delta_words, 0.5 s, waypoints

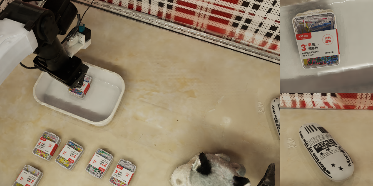R 346 677 91, 39 22 90, 92 -5 -39, 90. L -196 664 349, 6 100 3, 84 -3 -53, 70. Camera 787, -1 91 41, 100 1 0

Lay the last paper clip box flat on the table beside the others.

R right 0 L right 9 up 1 away 23 tipaway 2 ccw 8 tipleft 1 close 3
